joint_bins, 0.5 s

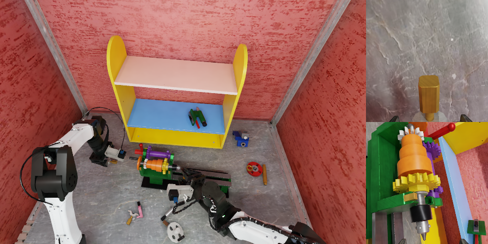R joints 45 77 24 39 4 -64, 285 -37 172, 74 63 -24, 44 -18 88, 46. L joints 5 121 94 -65 5 102, 392 322 58, -3 -9 -100, -99 12 2, 52. Camera -60 -33 882, 66 0 -75, 4 -100 3

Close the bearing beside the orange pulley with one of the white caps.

107 119 137 113 80 162 125 128 102 127 122 164 99 28
